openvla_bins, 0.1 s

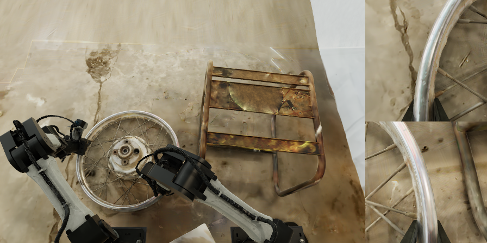R -30 207 1008, 17 -10 98, 95 28 -14, 21. L -442 94 1084, 25 -9 96, 94 26 -22, 21. Camera 1059, -1 -44 -90

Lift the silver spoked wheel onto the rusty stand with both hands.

127 127 126 128 128 128 0 129 129 127 127 129 127 0
